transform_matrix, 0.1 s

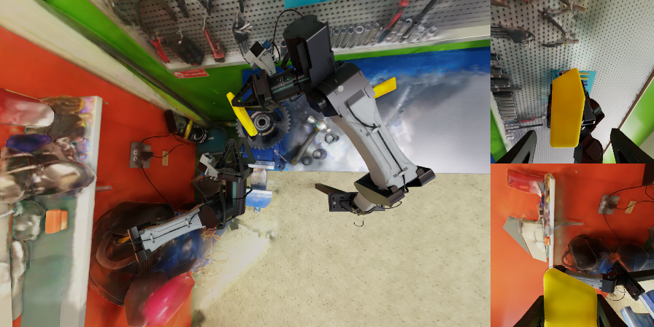R 320 75 402, -14 96 -25, 13 -24 -96, 48. L 227 91 388, 95 -16 25, -22 17 96, 74. Camera 150 -11 826, 5 19 -98, -6 -98 -20
right matrix: 0.982 0.127 -0.141 0.320 0.168 -0.235 0.957 0.075 0.089 -0.964 -0.252 0.402; gripper: 0.048
left matrix: 0.196 -0.224 0.955 0.227 0.972 0.171 -0.160 0.091 -0.128 0.959 0.252 0.388; gripper: 0.074

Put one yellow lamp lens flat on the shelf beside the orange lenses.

right matrix: 0.978 0.152 -0.139 0.316 0.171 -0.218 0.961 0.074 0.116 -0.964 -0.240 0.409; gripper: 0.034
left matrix: 0.195 -0.223 0.955 0.227 0.972 0.173 -0.158 0.092 -0.130 0.959 0.251 0.387
